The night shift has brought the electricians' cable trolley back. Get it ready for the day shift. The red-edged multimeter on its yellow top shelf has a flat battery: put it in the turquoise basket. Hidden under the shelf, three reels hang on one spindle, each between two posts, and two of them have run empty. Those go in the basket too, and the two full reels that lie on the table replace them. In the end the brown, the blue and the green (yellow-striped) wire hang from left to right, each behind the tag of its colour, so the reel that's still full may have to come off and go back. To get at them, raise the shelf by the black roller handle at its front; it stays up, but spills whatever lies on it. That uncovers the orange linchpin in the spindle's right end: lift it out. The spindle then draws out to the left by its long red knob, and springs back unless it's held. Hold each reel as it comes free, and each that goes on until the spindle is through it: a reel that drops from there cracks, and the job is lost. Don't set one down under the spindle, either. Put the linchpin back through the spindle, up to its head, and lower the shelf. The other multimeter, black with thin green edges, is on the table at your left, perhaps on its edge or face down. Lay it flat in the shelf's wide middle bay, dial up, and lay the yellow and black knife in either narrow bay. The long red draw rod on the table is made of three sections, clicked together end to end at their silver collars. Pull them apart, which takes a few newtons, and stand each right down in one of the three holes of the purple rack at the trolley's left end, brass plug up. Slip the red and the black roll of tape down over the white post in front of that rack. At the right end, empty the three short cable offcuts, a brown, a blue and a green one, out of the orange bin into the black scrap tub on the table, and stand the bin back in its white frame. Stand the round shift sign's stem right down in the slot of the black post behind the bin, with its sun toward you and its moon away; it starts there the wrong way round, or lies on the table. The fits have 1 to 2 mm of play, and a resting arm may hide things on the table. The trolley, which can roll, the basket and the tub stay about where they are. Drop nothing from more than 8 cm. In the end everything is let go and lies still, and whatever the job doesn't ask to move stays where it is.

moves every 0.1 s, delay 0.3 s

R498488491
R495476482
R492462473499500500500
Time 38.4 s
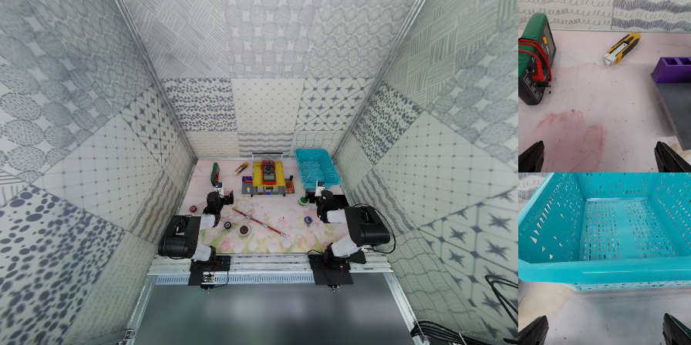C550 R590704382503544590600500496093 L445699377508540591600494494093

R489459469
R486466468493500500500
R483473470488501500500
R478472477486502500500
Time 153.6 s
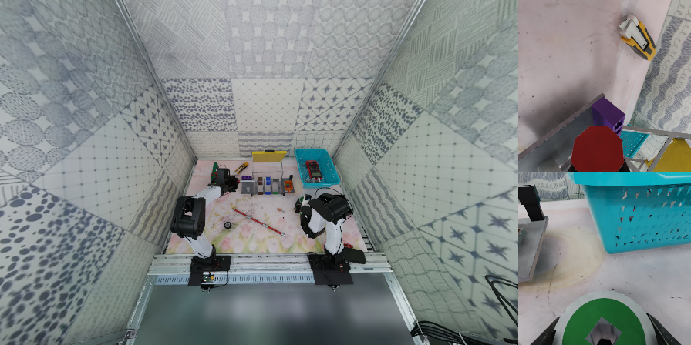C550 R574715371519530594598500480063 L464696395532567567498430571018

R493459503499500506490
R481462508495501516490
R470465514491502525490
R459466518488502534490
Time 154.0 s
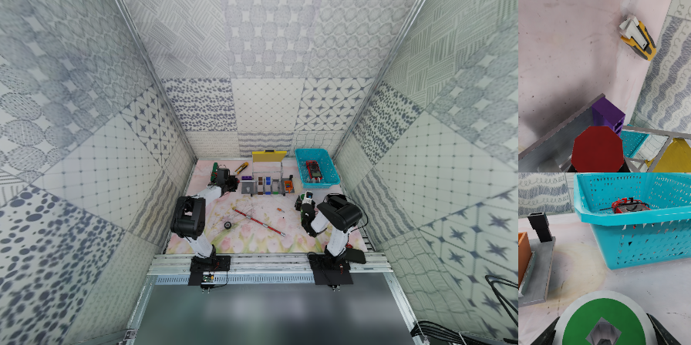C550 R573703373518526595598504480063 L464696395532567567498430571018

R458470518486502538490
R458479515483504541490
R458482514482505542490
R456486514482507543490
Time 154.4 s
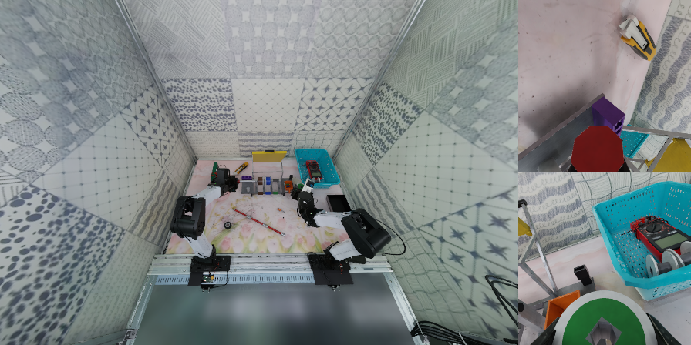C550 R561684382509531595592534480063 L464696395532567567498430571018

R455492515481509543490
R455500515479510543490
R456501515479511543490
R458500514480512541490
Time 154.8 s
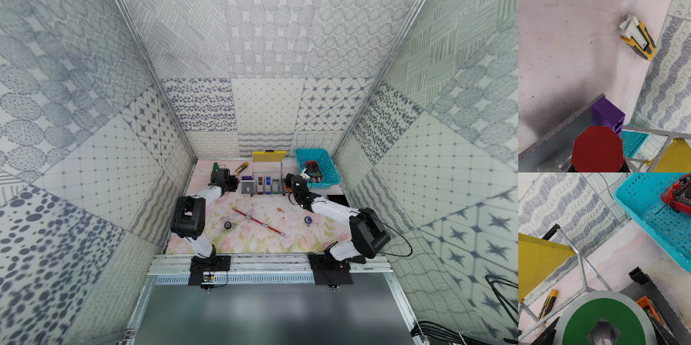C550 R546674391498543590569566471063 L464696395532567567498430571018

R459498513481512539490
R470509506485509529490
R481520500489507520490
R492520494492504511490
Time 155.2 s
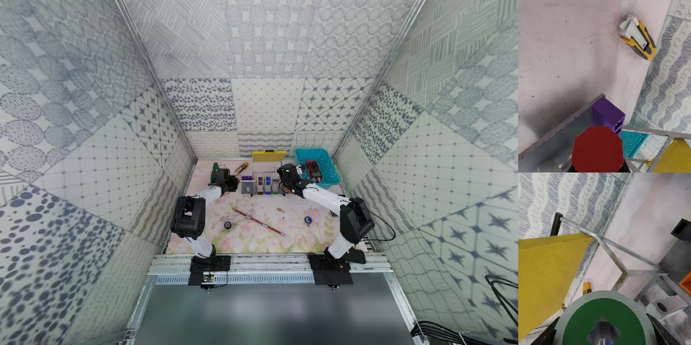C550 R533673399487555583535581452063 L464696395532567567498430571018

R495513494495502506490
R497505495497501504490
R498502496
R498502496
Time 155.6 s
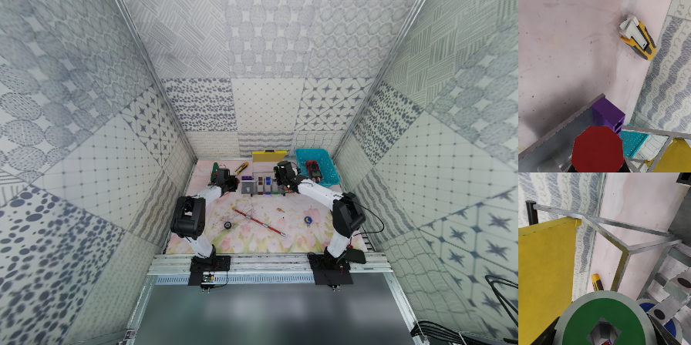C550 R529677400482559579521581445063 L464696395532567567498430571018

R499502496
R499507496
R500512497
R500514498
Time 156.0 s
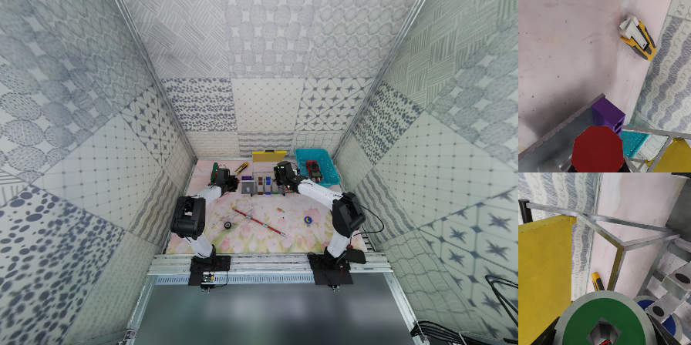C550 R528677400481559578518580443063 L464696395532567567498430571018

R499513501
R497512502
R497513502
R497513502
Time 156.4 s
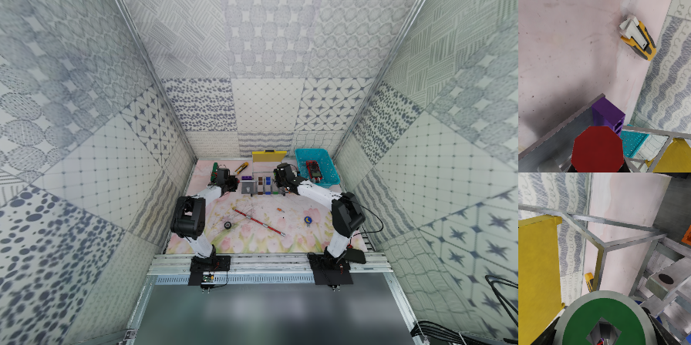C550 R529682398482561577519579441063 L464696395532567567498430571018

R497512503
R497507503
R498504502
R499504501
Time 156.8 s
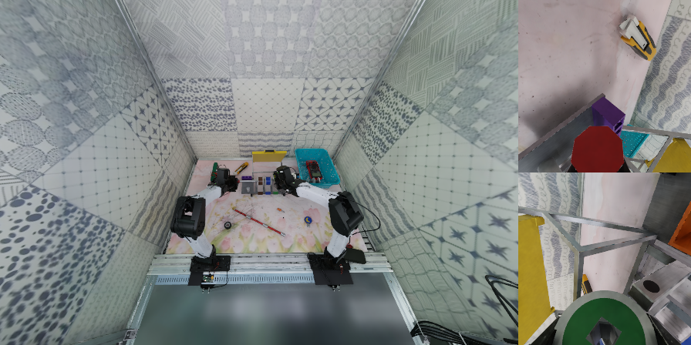C550 R529687398481561577518579442063 L464696395532567567498430571018

R500504500
R500504500
R500504500
R500504500
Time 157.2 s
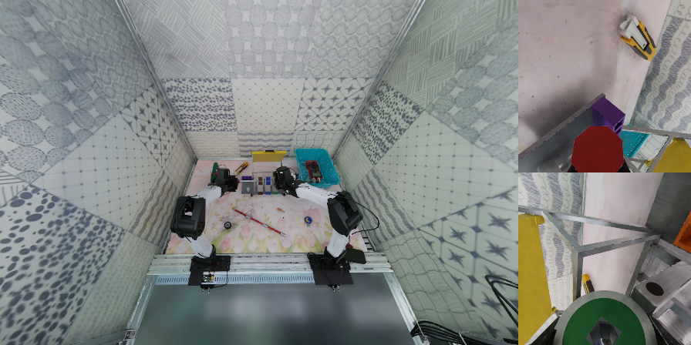C550 R528687399481560578518580443063 L464696395532567567498430571018

R500504500
R501503499
hold
R501498500
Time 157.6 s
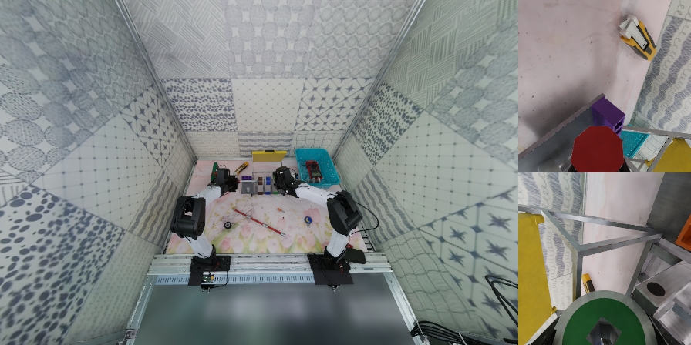C550 R528687399481560578518580443063 L464696395532567567498430571018

R501498501
R501497501
R501498501
R501498500
R501498501
R501498501
R501498500
R498498500
R495497499
R492497499
R489496499501499501490
R490495501
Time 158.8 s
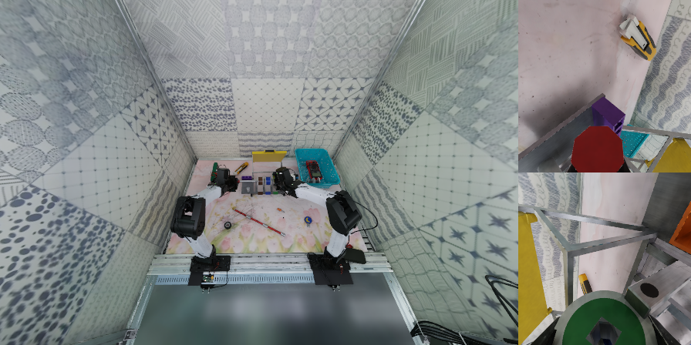C550 R528689398481560577518580442063 L464696395532567567498430571018

R490495501
R492497502501499505490
R495499503501499507490
R497503503501499510490
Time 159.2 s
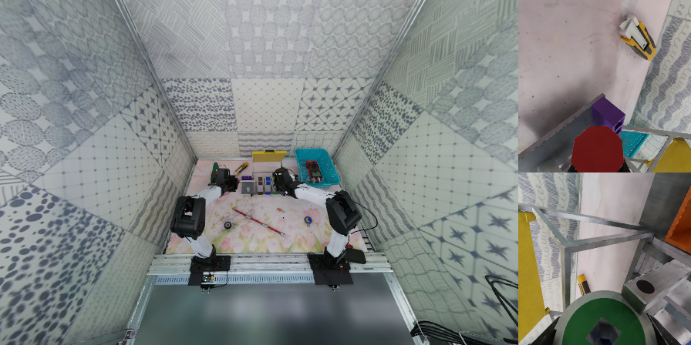C550 R528689398482561578519579442063 L464696395532567567498430571018

R498507503502499512490
R498509503501498514490
R498509503501498514490
R498507502500498511490
R498506503501498509490
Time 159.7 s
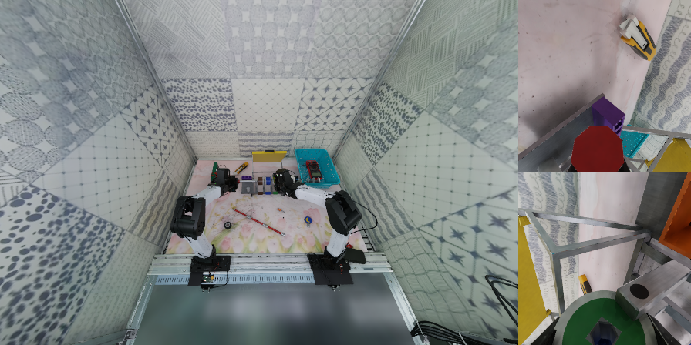C550 R528690398480559578514581443063 L464696395532567567498430571018

R499505504501499508490
R499507504501499507490
R499509503501499507490
R500509503501499507490
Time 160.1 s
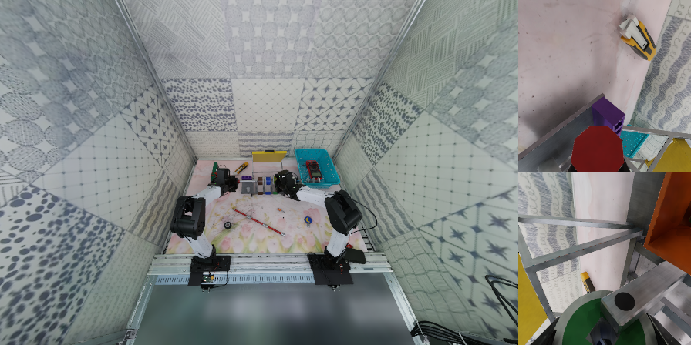C550 R528693398474557578507581442063 L464696395532567567498430571018

R500509503501499506490
R500506504501500505490
R500503504501500504490
R500501503501500503490
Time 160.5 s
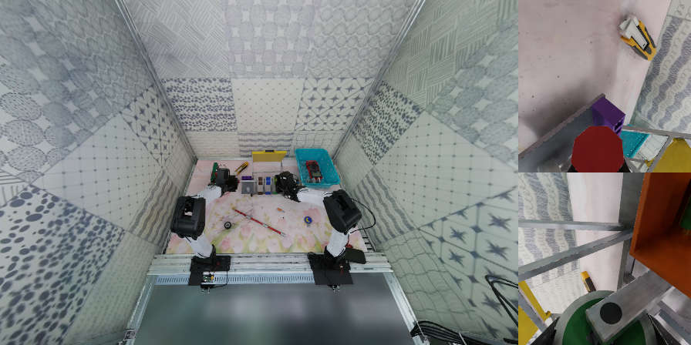C550 R529696398472556578504582442063 L464696395532567567498430571018

R499501502501499503490
R500501502
R500501502
R499501502
